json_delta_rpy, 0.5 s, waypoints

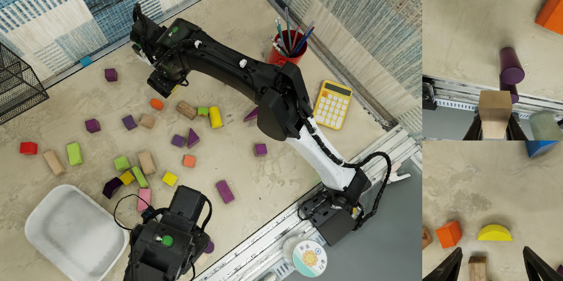R 517 -113 62, 23 8 -97, 31 -95 -1, 71. L 113 81 108, -21 -3 -98, 24 -97 -2, 24. Camera 151 1 762, 22 -15 -96, -57 -82 0

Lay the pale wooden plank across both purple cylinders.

{"right": {"position": {"x": 2.7, "y": -2.1, "z": -34.2}, "rotation": {"roll": -1.1, "pitch": 1.8, "yaw": -1.2}}, "left": {"position": {"x": 4.0, "y": -22.8, "z": -17.3}, "rotation": {"roll": -0.5, "pitch": -0.1, "yaw": 3.5}, "grip": 0.23}}
